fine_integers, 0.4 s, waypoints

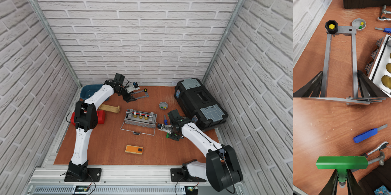R 231 -239 73, 25 0 -97, 92 -33 23, 19. L 513 40 129, 27 -59 -76, -95 -31 -10, 64. Camera -123 -59 886, 64 0 -77, 0 -100 1
23135,-23886,7318,24315,17283,3049,1914,51259,4007,12918,21336,-16085,8719,6428

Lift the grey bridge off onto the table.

21029,-25044,4785,23988,18030,299,0,55406,5083,10467,22314,-14639,9319,2294
